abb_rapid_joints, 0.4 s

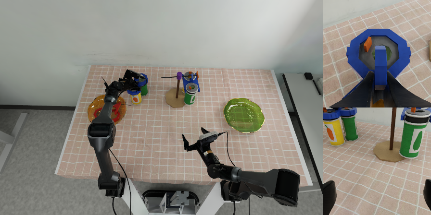R joints 68 71 -17 64 -48 -37, 243 -99 167, 87 36 -34, 38 -92 0, 101. L joints 3 117 -95 -45 33 59, 563 230 165, 67 -33 -67, -46 -89 -1, 9. Camera -91 41 1034, 49 3 -87, 3 -100 -1
T_ROB_R: MoveAbsJ [67.6,71.3,-16.7,63.6,-48.0,-36.7], vmax, fine, tool0;
T_ROB_R: g_MoveTo 101.1;
T_ROB_L: MoveAbsJ [3.3,117.2,-95.0,-45.3,32.6,59.3], vmax, fine, tool0;
T_ROB_L: g_MoveTo 8.9;

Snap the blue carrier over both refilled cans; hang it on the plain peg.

T_ROB_R: g_MoveTo 101.6;
T_ROB_L: MoveAbsJ [3.3,116.2,-95.7,-45.0,33.2,58.8], vmax, fine, tool0;
T_ROB_L: g_MoveTo 0.0;
